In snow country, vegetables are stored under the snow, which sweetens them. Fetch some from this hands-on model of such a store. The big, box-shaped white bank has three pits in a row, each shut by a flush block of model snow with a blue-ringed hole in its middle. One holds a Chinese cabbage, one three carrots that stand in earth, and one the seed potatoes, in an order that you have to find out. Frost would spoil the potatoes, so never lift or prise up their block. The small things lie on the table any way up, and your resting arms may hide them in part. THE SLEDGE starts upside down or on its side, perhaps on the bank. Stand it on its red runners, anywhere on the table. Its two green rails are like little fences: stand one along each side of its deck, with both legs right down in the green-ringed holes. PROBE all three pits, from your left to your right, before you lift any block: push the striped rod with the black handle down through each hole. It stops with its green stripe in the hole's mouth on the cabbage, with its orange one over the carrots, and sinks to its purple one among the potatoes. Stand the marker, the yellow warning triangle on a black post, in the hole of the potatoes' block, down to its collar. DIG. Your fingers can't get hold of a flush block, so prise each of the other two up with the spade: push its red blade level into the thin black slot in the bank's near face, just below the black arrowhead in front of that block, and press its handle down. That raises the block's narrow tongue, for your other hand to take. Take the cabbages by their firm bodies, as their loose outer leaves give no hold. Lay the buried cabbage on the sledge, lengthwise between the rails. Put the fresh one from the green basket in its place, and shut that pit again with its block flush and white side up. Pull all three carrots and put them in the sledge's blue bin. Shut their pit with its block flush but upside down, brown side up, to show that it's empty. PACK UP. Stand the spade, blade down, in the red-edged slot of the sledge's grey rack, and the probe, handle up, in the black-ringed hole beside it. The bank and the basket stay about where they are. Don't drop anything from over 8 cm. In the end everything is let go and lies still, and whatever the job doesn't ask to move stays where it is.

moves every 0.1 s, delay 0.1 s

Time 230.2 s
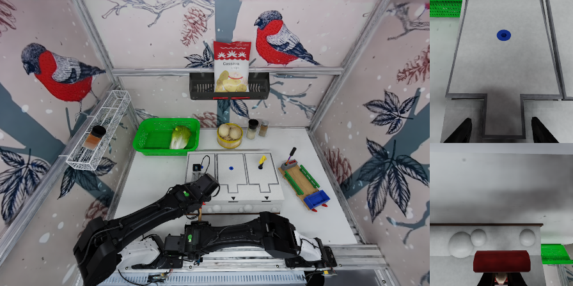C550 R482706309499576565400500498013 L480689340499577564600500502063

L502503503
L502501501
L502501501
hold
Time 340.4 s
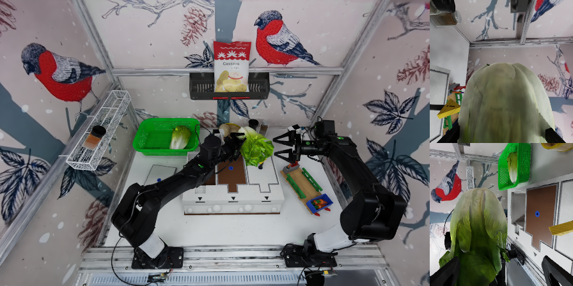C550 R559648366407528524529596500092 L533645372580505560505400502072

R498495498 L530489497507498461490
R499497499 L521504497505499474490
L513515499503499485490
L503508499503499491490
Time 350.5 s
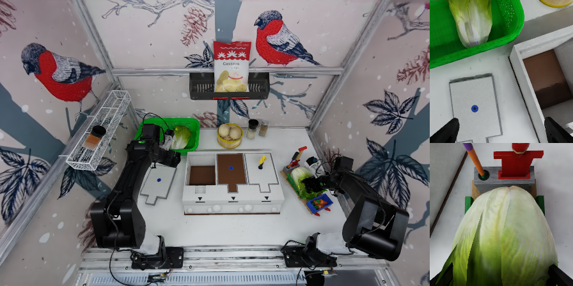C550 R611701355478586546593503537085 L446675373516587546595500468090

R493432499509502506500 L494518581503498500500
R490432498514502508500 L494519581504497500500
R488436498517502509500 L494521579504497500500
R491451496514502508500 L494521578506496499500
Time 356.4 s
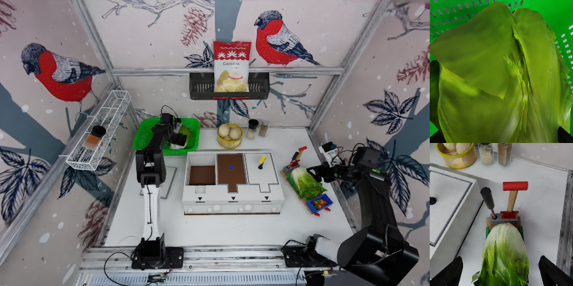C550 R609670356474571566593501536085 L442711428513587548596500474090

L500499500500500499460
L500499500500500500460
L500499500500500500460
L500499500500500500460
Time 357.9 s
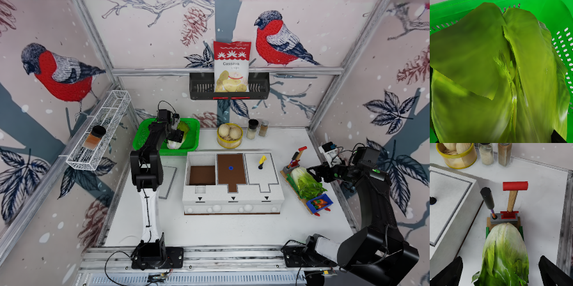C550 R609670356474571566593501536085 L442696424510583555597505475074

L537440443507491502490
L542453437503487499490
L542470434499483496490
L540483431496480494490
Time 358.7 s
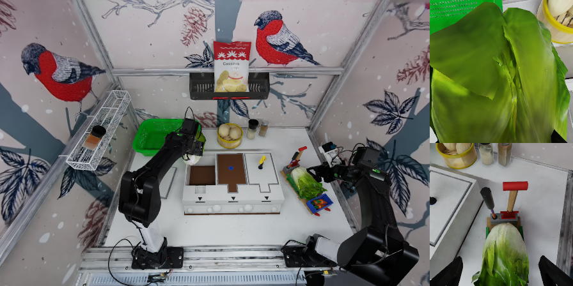C550 R609670356474571566593501536085 L472681385502585552599504490074

L526518463500486493490
L517525477502490495490
L506526492505493496490
L501522502507495497490
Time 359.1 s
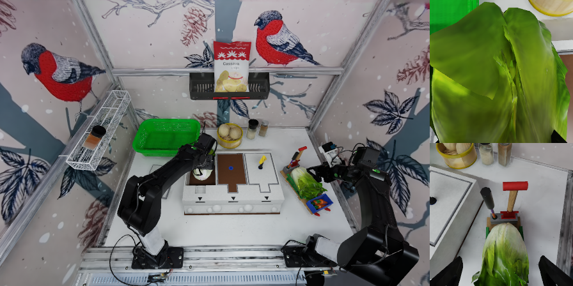C550 R609670356474571566593501536085 L482690371501589546600501497074

L499519507508496497490
L501519508507497497490
L500521507506497498490
L499523505504497499490
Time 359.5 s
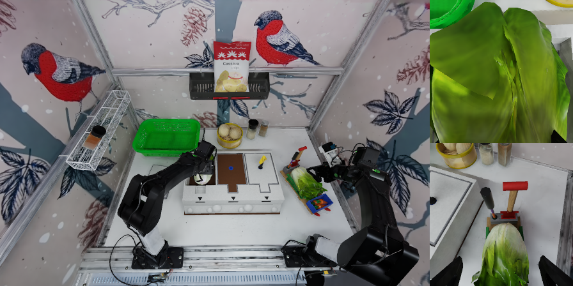C550 R609670356474571566593501536085 L482699371501588548600500498074

L498520504504497499490
L498516503504497499490
L497514502503497499490
L497514501502497500490
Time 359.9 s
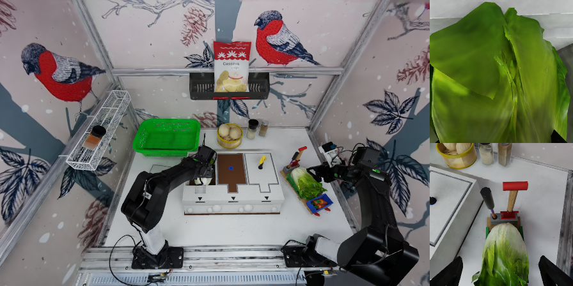C550 R609670356474571566593501536085 L482706371501588547600500498074

L497510501502497500490
L497505500503497500490
L497501500503497500490
L497499501503497499490
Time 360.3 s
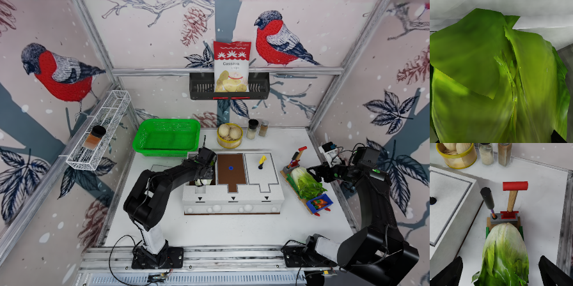C550 R609670356474571566593501536085 L482709371501588547600500499074

L497499501503497499490
L497499500503497500490
L497498500502497500490
L498496501
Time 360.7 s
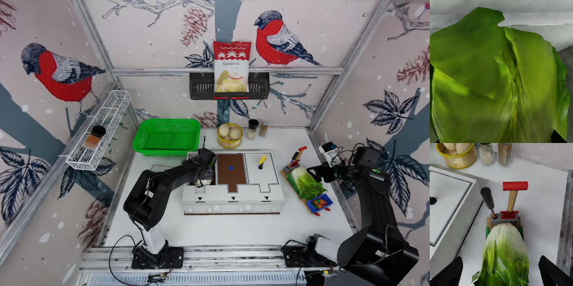C550 R609670356474571566593501536085 L481710371500588548600500500074

L500495501
L500495501
L500496500
L500496500
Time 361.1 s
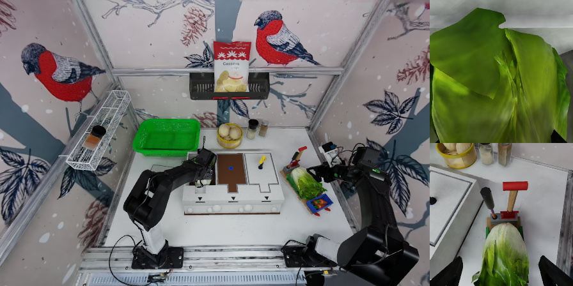C550 R609670356474571566593501536085 L481710371499587548600500502073

L501496500
L501497500
hold
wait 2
L500500499500501500514
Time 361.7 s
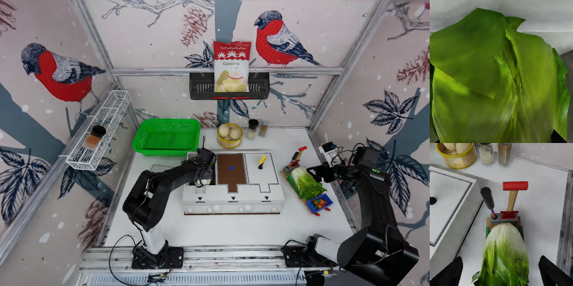C550 R609670356474571566593501536085 L481709371499587549600500502073

L500500499500501500514
L500500499500501500513
L500502499
L500504498
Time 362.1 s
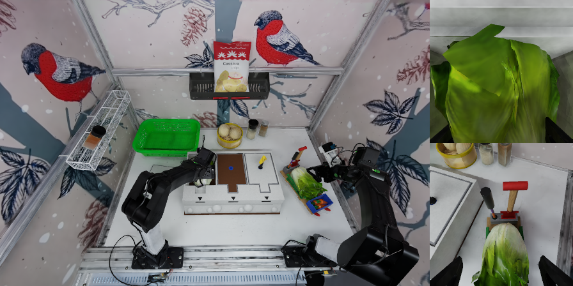C550 R609670356474571566593501536085 L481708371500586550600499502086

L500505498
L498499495497500502500
L496492492496500502500
L495482490495500503500
L496470492495501503500
L495455492495502502500
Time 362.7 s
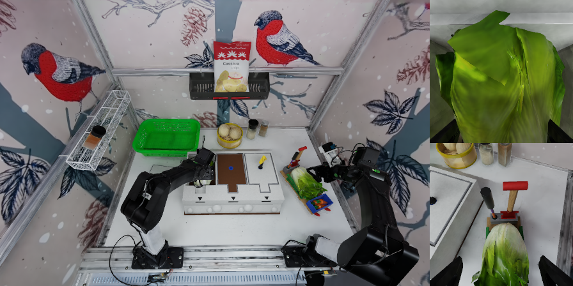C550 R609670356474571566593501536085 L480707369498588547600501502086

L492448488494504502500
L475452477488507502500
L460460467483510502500
L443477461480511502492
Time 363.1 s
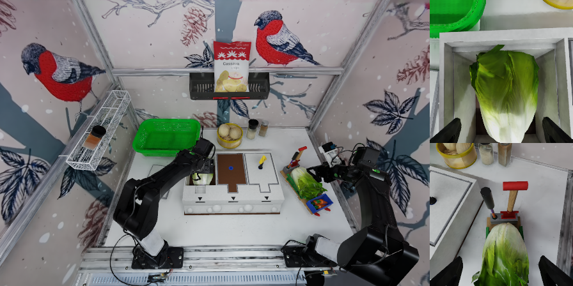C550 R609670356474571566593501536085 L476688367500590544600501497086

L437491458479512502492
L437503456479512501489
L439510455478513501494
L439517454478513501492
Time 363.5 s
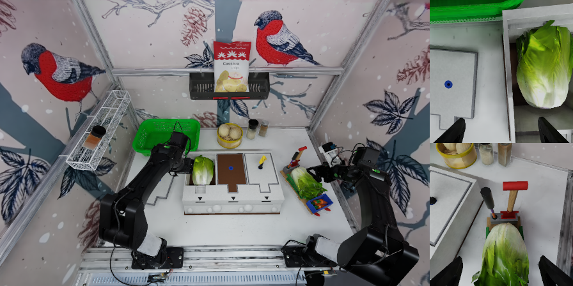C550 R609670356474571566593501536085 L456685359500595532600503493075

L440519456479513501495
L441522457481512500492
L442523460483511500495
L449527466486509499500
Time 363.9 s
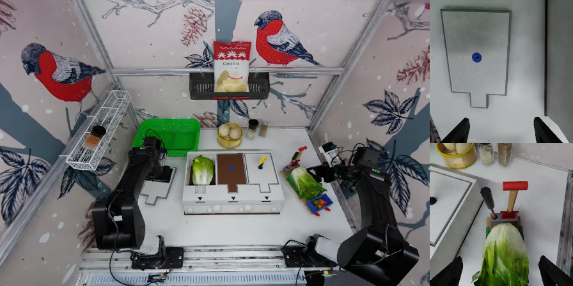C550 R609670356474571566593501536085 L434690348497599514599504488066

L455531472489507499500
L472537481491505498500
L484541489494503498500
L496536493495502497500
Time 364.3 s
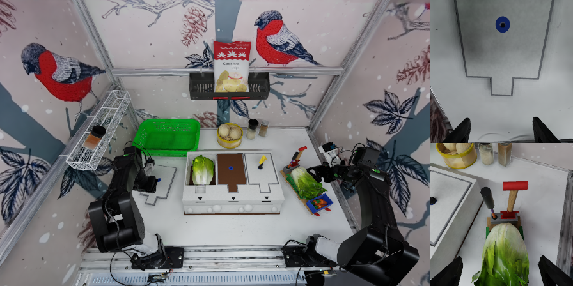C550 R609670356474571566593501536085 L419699340497600504599503486065

L500530493495501496500
L500518496497500497500
L500512497497499497500
L501507497497499497500
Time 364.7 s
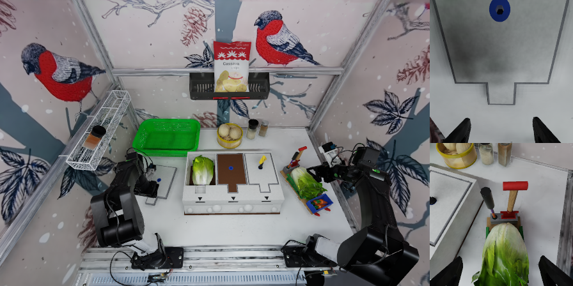C550 R609670356474571566593501536085 L419707338498600502599502484065

L501506496497499497500
L501506495496499497500
L501506495496499497500
L501505495497499497500
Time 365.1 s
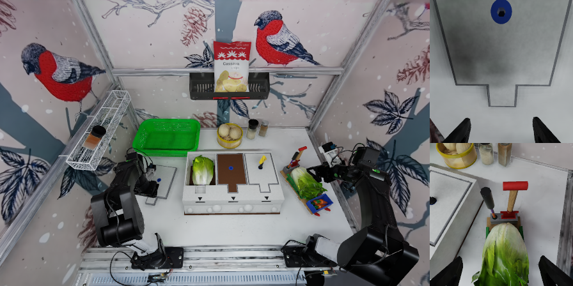C550 R609670356474571566593501536085 L419707339498600502599502484065

L501502496
L502500498
L503500499
L503500499
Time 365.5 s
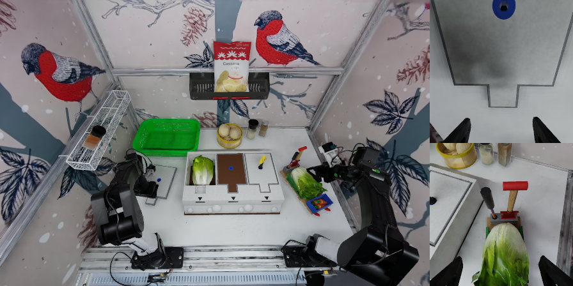C550 R609670356474571566593501536085 L418708338499600501599501485065

L502500499
L501500498
L501500499
hold
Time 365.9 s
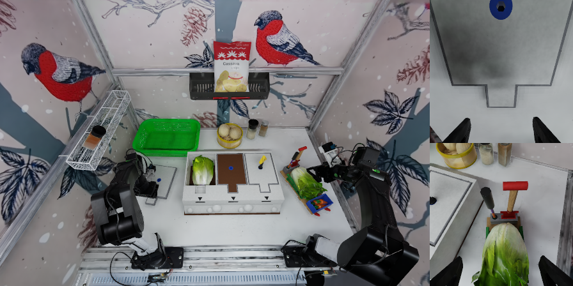C550 R609670356474571566593501536085 L419708338500600501599500485065

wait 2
L498508503501500501500
L497516506503500501500
L496524506
L496528506
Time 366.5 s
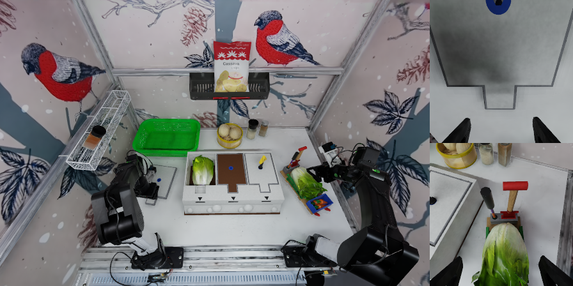C550 R609670356474571566593501536085 L419711337500600499599499485065

L496523507502500501500
L496518507
L497513506
L498512503501500501500
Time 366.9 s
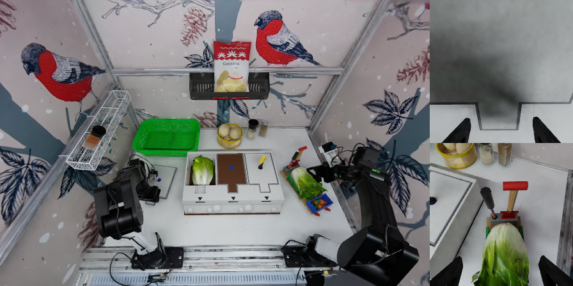C550 R609670356474571566593501536085 L419718337501600499599499485065

L498508503
L497505505
L497502505
L498501504
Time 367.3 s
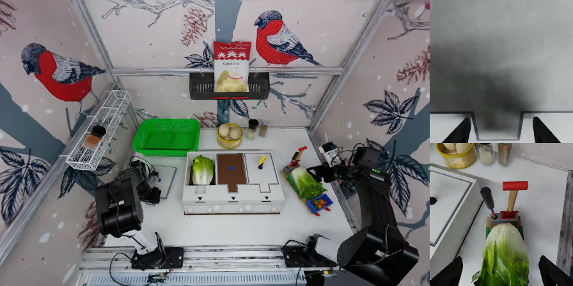C550 R609670356474571566593501536085 L419720336501600498599499485065

L498501504
L498501504
L498501503
L498500502
hold
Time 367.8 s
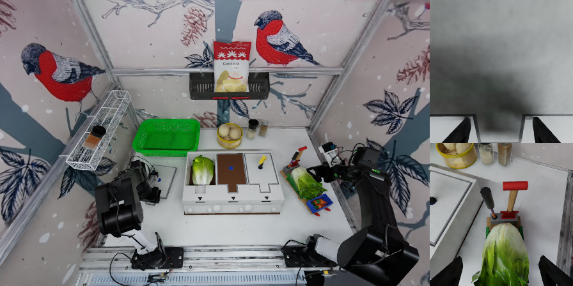C550 R609670356474571566593501536085 L419720337500600499599499485065

hold
hold
L499500500500500500460
L499500500500500500460
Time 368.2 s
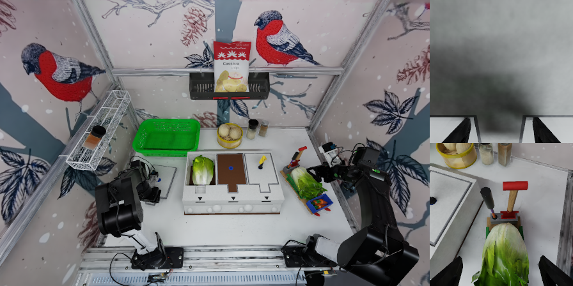C550 R609670356474571566593501536085 L419720337500600500599500485056

L499500500500500500460
L499500500500500500460
L500500500500500500460
L500500500500500500460
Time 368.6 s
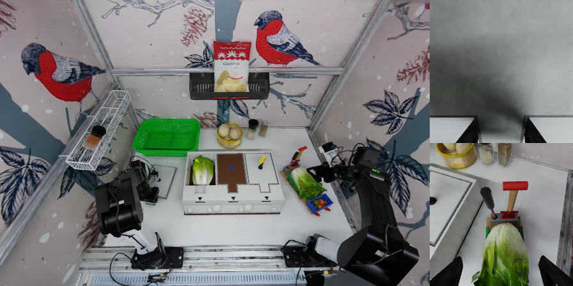C550 R609670356474571566593501536085 L419721337500600500599500484045

L501494496498499499490
L503487492497499499490
L505475490496498498490
L508463489495497498490
L518449492497494498490
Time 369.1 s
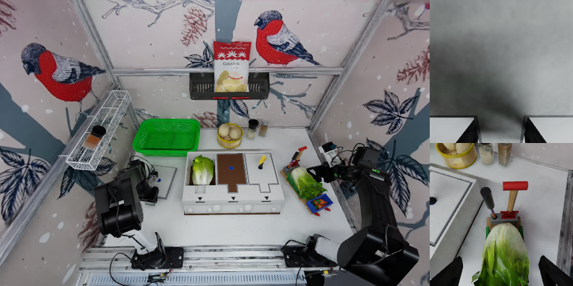C550 R609670356474571566593501536085 L419718336501600497599498485045

L527439497500490498490
L540436499502487498490
L551437500502485497490
L559443498501485497490
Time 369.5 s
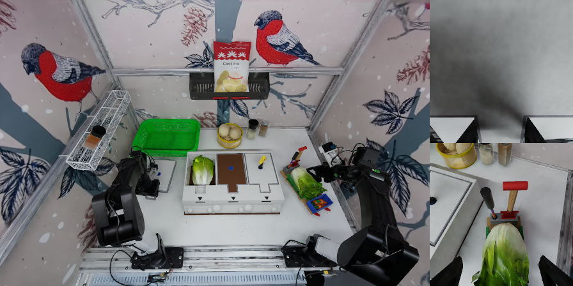C550 R609670356474571566593501536085 L426702337501600498600499491045

L563448498500485497490
L566455497499486498490
L567460496499486498490
L569466496499488499490
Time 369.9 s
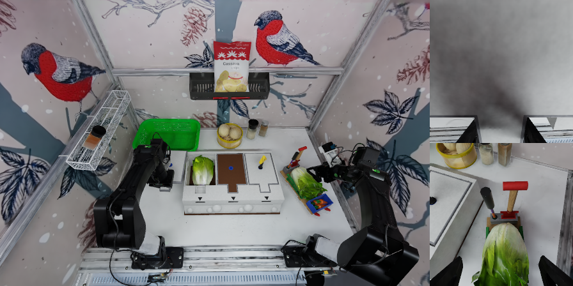C550 R609670356474571566593501536085 L446687340502600500600498497045

L570472497497489499490
L569481499498491500490
L568487501499492499490
L554501501501494499490
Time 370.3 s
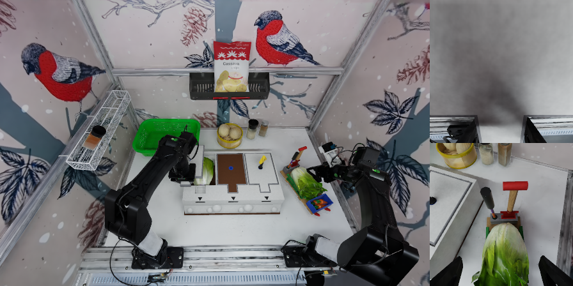C550 R609670356474571566593501536085 L469679341502600500600498498045

L541511503502495498490
L522520502502496499490
L511524502502497499490
L504523499501498500490
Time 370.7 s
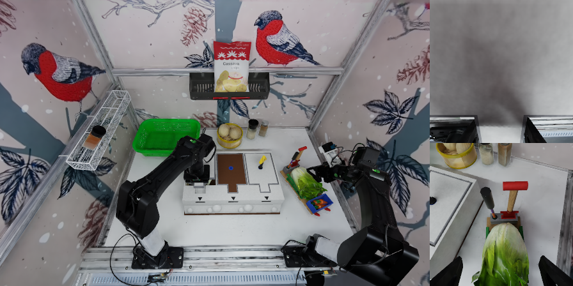C550 R609670356474571566593501536085 L481683341502600499600498500045

L503519497500499500490
L504509499
L504503501
L505500501
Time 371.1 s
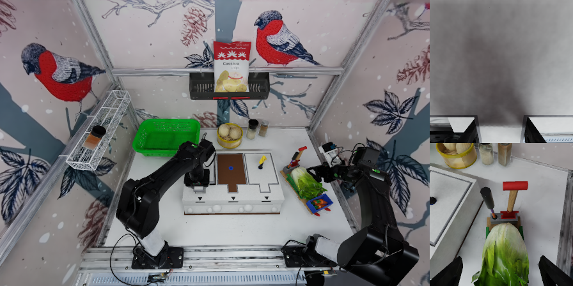C550 R609670356474571566593501536085 L480689340501600497600499501045

L504500500
L504500499
L503500499
L503500498
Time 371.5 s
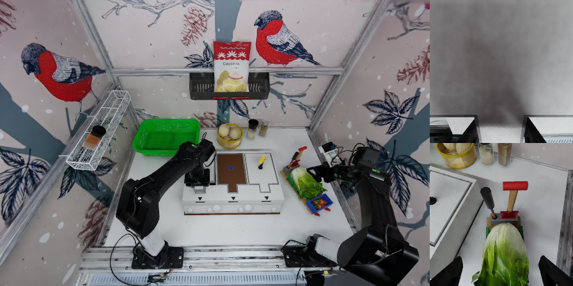C550 R609670356474571566593501536085 L481689341502600498600498501045

L502500498
hold
hold
hold
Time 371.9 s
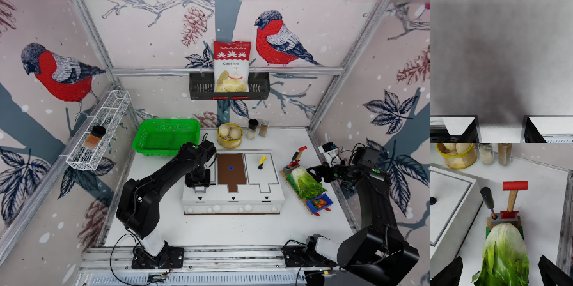C550 R609670356474571566593501536085 L481690340502600498600498501045

hold
hold
hold
hold
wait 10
